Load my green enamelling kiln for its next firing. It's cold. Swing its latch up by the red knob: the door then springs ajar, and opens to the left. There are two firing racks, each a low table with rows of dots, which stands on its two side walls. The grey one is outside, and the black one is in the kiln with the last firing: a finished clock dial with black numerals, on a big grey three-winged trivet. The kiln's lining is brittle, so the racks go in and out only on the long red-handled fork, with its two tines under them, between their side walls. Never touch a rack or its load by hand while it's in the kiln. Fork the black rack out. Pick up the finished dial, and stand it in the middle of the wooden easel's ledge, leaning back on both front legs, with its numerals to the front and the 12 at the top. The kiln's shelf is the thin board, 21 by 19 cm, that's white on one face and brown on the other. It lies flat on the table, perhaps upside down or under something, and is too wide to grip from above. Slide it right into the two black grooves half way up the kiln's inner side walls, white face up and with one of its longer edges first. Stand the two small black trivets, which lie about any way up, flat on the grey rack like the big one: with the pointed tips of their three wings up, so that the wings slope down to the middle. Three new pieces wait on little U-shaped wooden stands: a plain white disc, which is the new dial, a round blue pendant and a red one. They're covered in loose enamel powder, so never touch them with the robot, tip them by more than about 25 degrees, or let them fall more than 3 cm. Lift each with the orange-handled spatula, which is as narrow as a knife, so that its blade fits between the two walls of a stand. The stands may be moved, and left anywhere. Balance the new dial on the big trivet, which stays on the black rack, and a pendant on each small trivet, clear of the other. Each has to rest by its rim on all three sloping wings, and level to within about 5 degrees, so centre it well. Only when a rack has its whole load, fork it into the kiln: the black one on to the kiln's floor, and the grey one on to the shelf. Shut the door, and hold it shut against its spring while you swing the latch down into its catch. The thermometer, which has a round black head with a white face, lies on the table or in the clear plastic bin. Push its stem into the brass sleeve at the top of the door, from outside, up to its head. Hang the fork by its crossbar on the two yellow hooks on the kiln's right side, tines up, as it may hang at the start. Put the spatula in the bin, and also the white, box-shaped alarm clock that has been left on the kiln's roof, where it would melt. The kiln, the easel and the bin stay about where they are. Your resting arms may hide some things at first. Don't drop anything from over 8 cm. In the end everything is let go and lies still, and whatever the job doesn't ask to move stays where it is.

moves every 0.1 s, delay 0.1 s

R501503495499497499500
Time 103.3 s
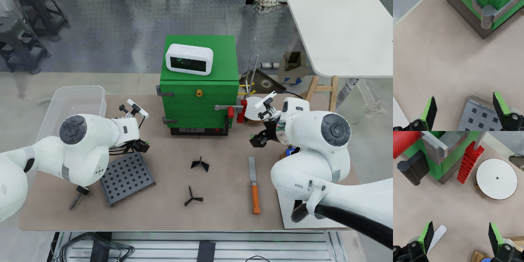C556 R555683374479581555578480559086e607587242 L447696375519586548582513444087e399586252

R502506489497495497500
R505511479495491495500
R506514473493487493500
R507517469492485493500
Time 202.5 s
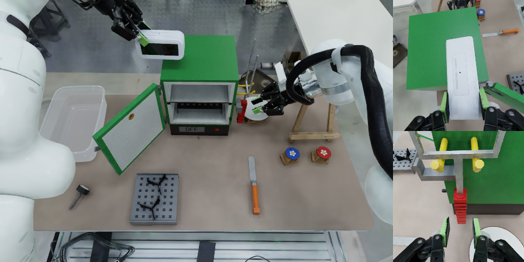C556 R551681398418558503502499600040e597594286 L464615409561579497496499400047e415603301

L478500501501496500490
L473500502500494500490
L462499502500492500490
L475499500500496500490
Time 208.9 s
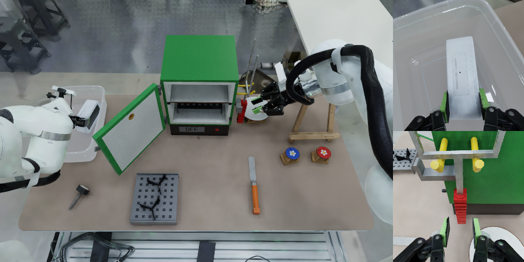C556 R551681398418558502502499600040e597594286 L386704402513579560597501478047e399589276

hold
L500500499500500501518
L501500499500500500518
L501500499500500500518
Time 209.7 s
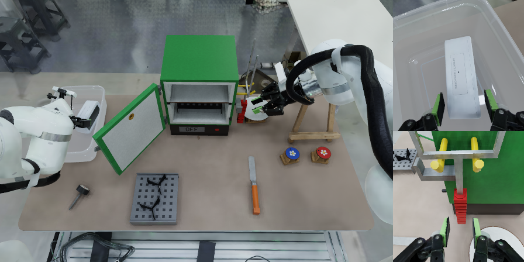C556 R551681398418558502502499600040e597594286 L386704402512579560597502477065e397589275

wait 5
L499495497
L498490493
L497483487
L497481483
L498484485
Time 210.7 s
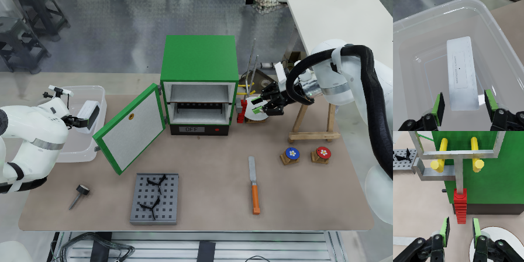C556 R551681398418558502502499600040e597594286 L385698398513578561597502477065e391588268

L498490489
L500498496
hold
hold
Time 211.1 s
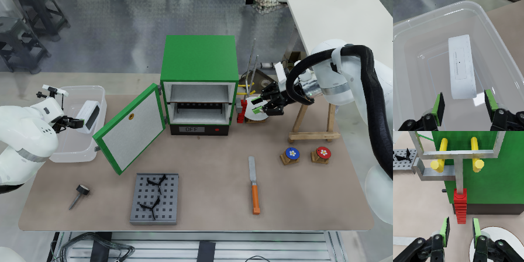C556 R551681398418558502502499600040e597594287 L384695395512578561597502477065e387587262

hold
R496503500
R491506500
R487509500
R486509501
R488508501499500501500
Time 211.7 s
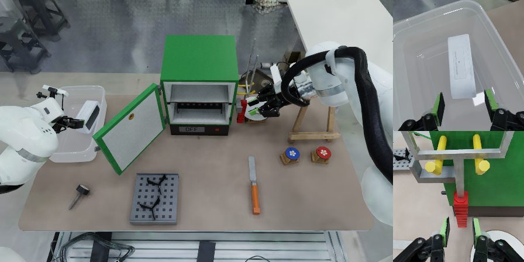C556 R547684397419558502502499600040e595595288 L384695395512579560597502477065e387587262

R488508501
R488508501
R488507501
R493503501501501500460
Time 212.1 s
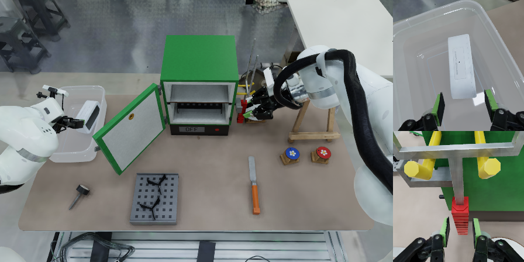C556 R542687397418558501502501600040e594596289 L384695395512579561597502477065e387587262

R498501501501501500460
R500499501500500501463
R499499500500500501472
R499499500500500501478
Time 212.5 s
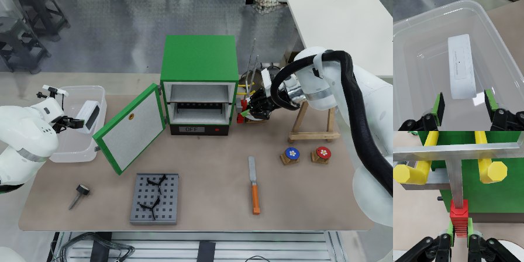C556 R542687397418558502502500600021e593596289 L384695395512579561597502477065e387587262

R500499501500500500478
R500499501500500500478
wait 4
R500493500
R500486500
R510483499
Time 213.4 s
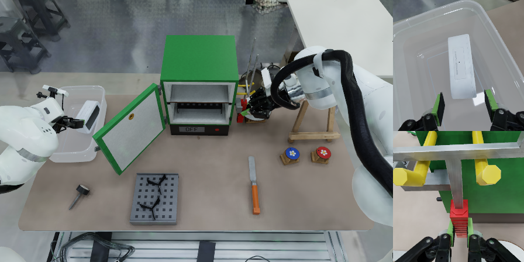C556 R541685398418558502502500600021e594596289 L384695395512579561597502477065e387587262

R519487498
R516495498
R511498498
R509500498
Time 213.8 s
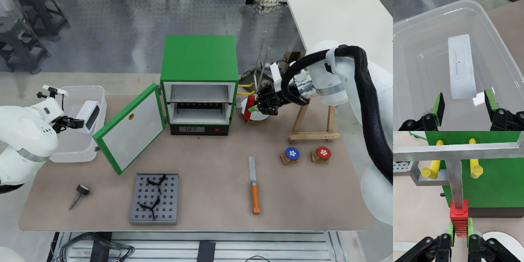C556 R547682398418558502502500600021e596595287 L384695395512579560597502477065e387587262

R513499499
R512498498
R507498498
R505499498
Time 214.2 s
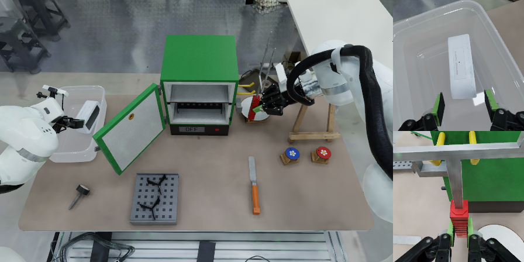C556 R552682398418558502503500600021e597595288 L384695395512579560597502477065e387587262

R507499498
R508499498
R507499498
R503499499
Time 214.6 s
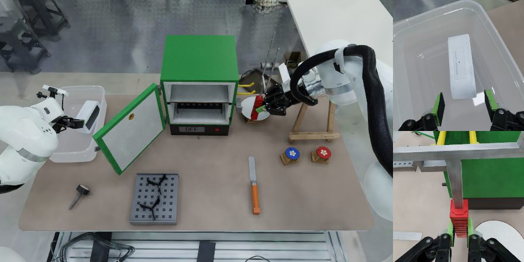C556 R555682398418558502503500600021e598595288 L384695395512579560597502477065e387587262

R501499499
hold
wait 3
R501496490499501498490
R502493482497503496490
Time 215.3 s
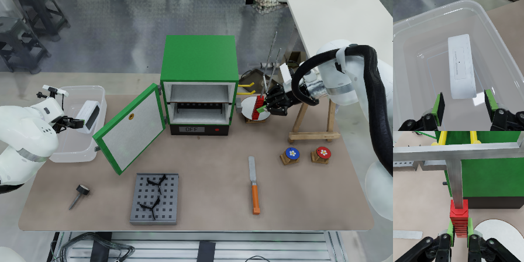C556 R556682397419558501502501600021e599593285 L384695395512579560597502477065e387587262

R503489471496505494490
R504489467496505493490
R505491467496505493490
R505491468495505493490
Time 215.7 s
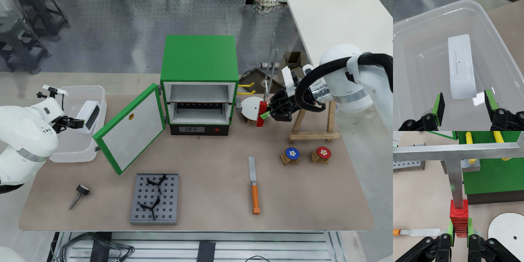C556 R557677384424565503510507599021e606589271 L384695395512579560597502477065e387587262

R504491468495506492490
R504491466495506491490
R501494479497504494490
R501495478496504494490
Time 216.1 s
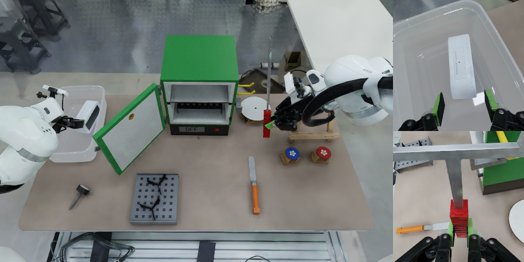C556 R558673371432573503517512598021e613587256 L384695395512579560597502477065e387587262

R502497475495506492490
R501493465495506490490
R501491464495507491490
R502497466493507489490
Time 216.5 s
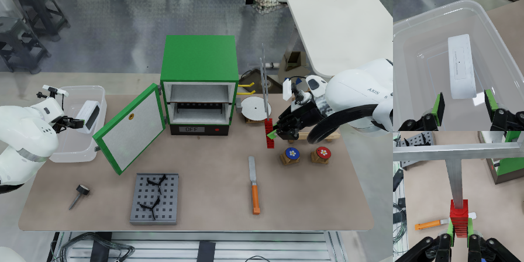C556 R559670359441581502528518594021e618587245 L384695395512579560597502477065e387587262

R499500473494505491490
R497498472494506490490
R498499470493508489490
R498500475495506491490
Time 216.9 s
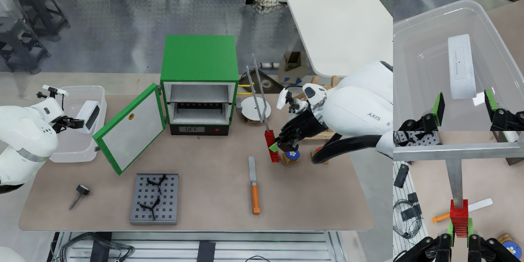C556 R558671346454589497540523589021e619589235 L384695395512579560597502477065e387587262

R495501476495506492490
R497505473492508489490
R496503479495505491490
R493502482496506492490
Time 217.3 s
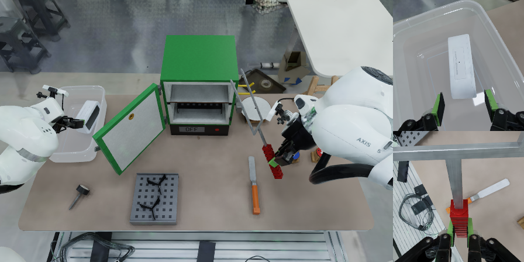C556 R556671335466594493550524583021e618590229 L384695395512579560597502477065e387587262

R495507479493509490490
R488512471491508485490
R484511475492508486490
R486514480491509487490
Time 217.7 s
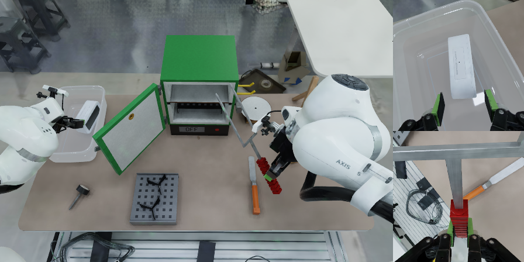C556 R552675325481597485564524573021e614590229 L384695395512579560597502477065e387587262

R485517482491509487490
R482519483491509486490
R480520485491509486490
R479522489491509487490
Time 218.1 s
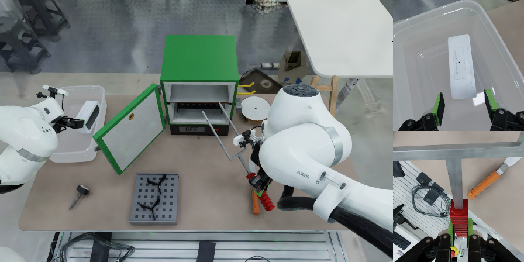C556 R545684316497596473578519559021e608588237 L384695395512579560597502477065e387587262

R478524492491508488490
R486515496495504493490
R486515498495504493490
R483519498495507491490
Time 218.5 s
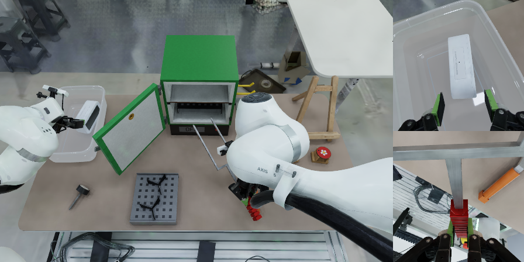C556 R539691314506593464585514551021e600586250 L384695395512579560597502477065e387587262

R480523497494505491490
R479525503494505492490
R482521503495506491490
R480523502494505491490
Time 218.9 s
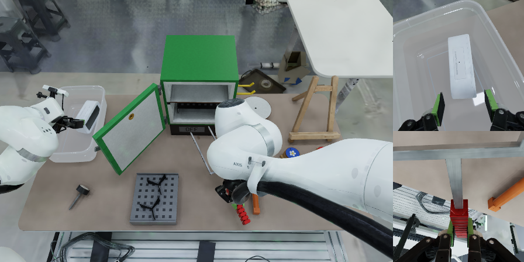C556 R531701314515587454591506540021e593588264 L384695395512579560597502477065e387587262

R486516501496502495490
R491510502497502497490
R493508501498503496490
R489514499497503495490
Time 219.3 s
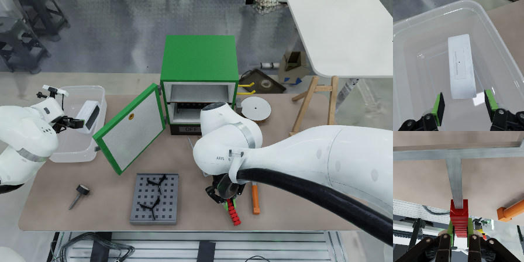C556 R526707314518584449593502536021e587591275 L384695395512579560597502477065e387587262

R491513501498501497490
R495507502499500499490
R497505500
R498508499499500499490
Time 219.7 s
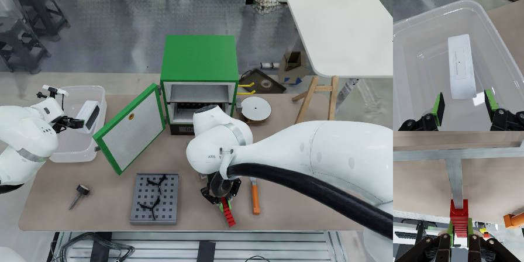C556 R524712314520582446594500535021e584594280 L384695395512579560597502477065e387587262

R498508500
R499506501
R499505500
R499508499
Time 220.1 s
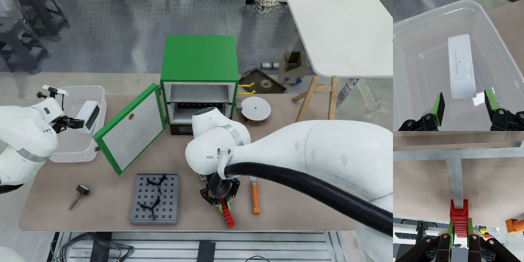C556 R524714314520581446594499535021e583595282 L384695395512579560597502477065e387587262

R499508499
R499504500
hold
hold
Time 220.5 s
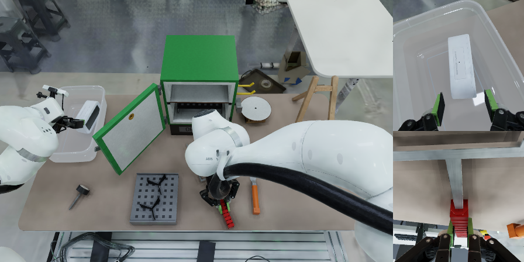C556 R523716314520582446594499535021e583595283 L384695395512579560597502477065e387587262

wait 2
R500500499500500500518
R501500499500500500518
R501500500500500500518
R500501500500500500511
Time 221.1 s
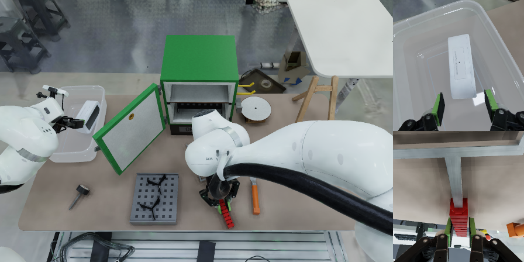C556 R523715314521582446594499535037e583595282 L384695395512579560597502477065e387587262

R500502500
R499502500
hold
hold
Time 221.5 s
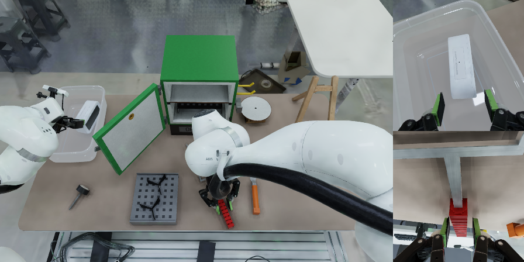C556 R523716314521581446594499535039e583595282 L384695395512579560597502477065e387587262

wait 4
R498492505
R496485510
R495478513503500501500
R496478514506500502500
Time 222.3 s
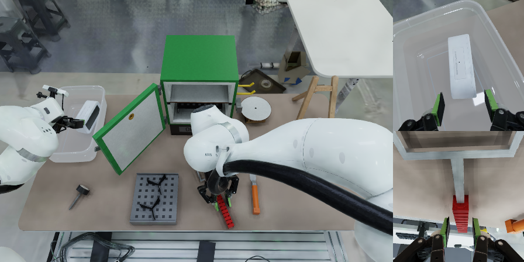C556 R521711318520582447594500534039e584594280 L384695395512579560597502477065e387587262

R499487507512500504500
R501496501516500505500
R503503496518500506500
R502501497518500506500
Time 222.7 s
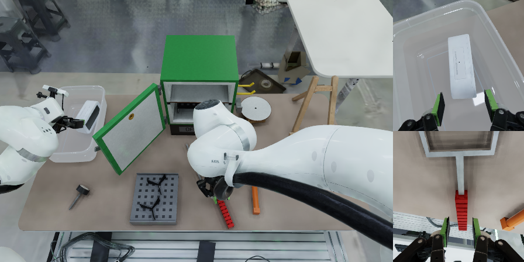C556 R521708320514593465594499535039e589590270 L384695395512579560597502477065e387587262

R502499501518501507500
R502501500517501507500
R502501499517500506500
R502500499518500506500
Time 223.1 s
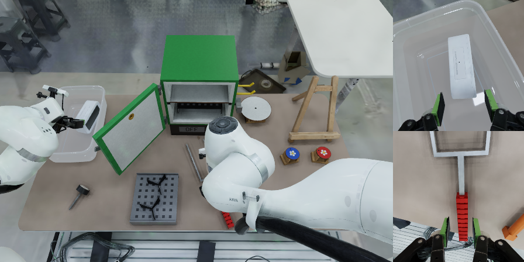C556 R521707321504599490594500534039e596587255 L384695395512579560597502477065e387587262

R501499500518500506500
R503500500518500506500
R502501500518500506500
R502500500518501507500
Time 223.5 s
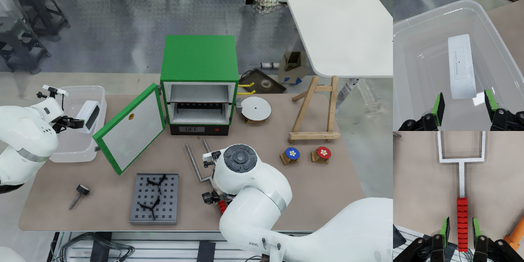C556 R520706321495599516594500534039e602587241 L384695395512579560597502477065e387587262

R503500500517501506500
R503499501516500506500
R502500502512500504500
R503501501508500503500
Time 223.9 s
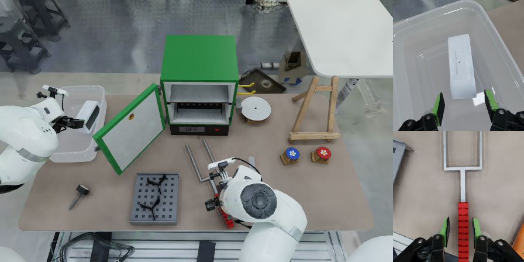C556 R520706321486592537594501534039e604588232 L384695395512579560597502477065e387587262

R502500501503501500500
hold
hold
hold
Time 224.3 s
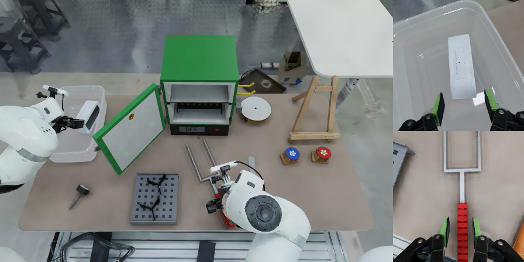C556 R520706321486591539594500534039e604589230 L384695395512579560597502477065e387587262

R502501501
hold
hold
hold
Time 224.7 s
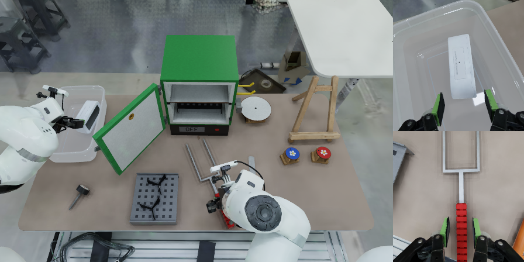C556 R521706321486591539594500534039e603589230 L384695395512579560597502477065e387587262

hold
R499505502
R498510504501500501500
R497514506
R497515507
R496514507
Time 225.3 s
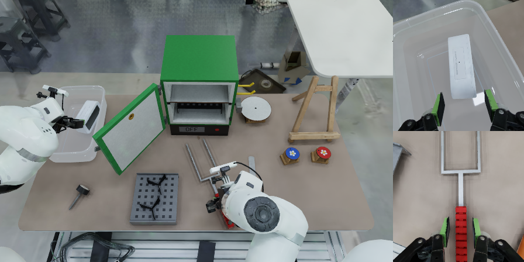C556 R520711323486590540594500533039e599588233 L384695395512579560597502477065e387587262

R495513506
R497513506501499500500
R497512506
R498507503500500500460
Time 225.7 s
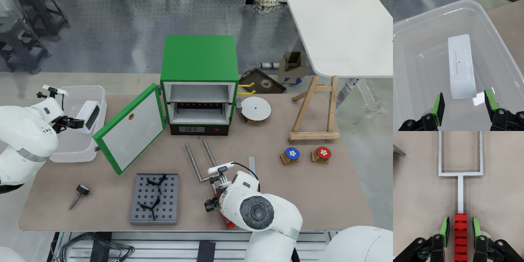C556 R519716326486590541594499534039e594588238 L384695395512579560597502477065e387587262

R498502501500500500460
R499498500500500500463
R500500499500500500473
R500500500500500500478
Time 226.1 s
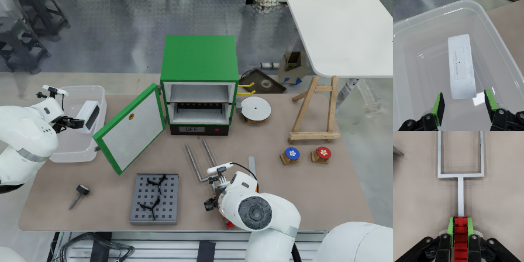C556 R519716326486590541594500534021e593588239 L384695395512579560597502477065e387587262

R500500500500500500478
R500500500500500500478
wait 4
R500492500
R500484500
R499478500
R499479500
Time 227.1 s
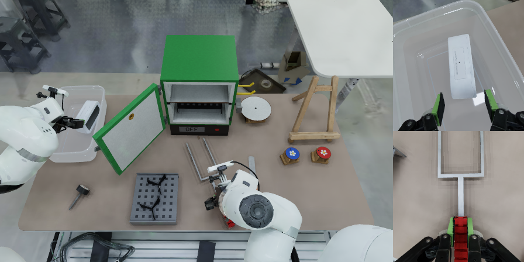C556 R519712326486590541594499534021e596588237 L384695395512579560597502477065e387587262

R500489500
R499495501
R499499501
R498499501
